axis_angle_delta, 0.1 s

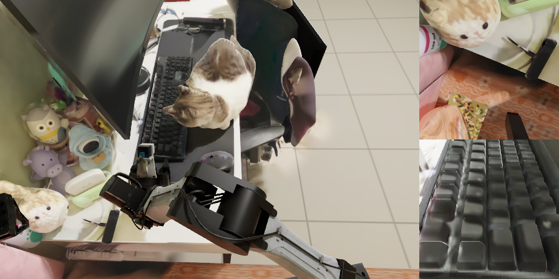R 404 122 17, 90 -18 -39, -21 -98 -3, 59. L 200 351 228, 19 3 -98, 18 -98 0, 36. Camera 13 -4 695, 54 -5 -84, -17 -98 -5

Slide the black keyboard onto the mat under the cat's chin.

right position: 1.9 -2.2 -1.3; rotation: -0.41 0.71 -0.57 2.4; gripper: 6.0
left position: 0.0 0.0 0.0; rotation: 0.67 -0.65 0.36 0.1; gripper: 3.6
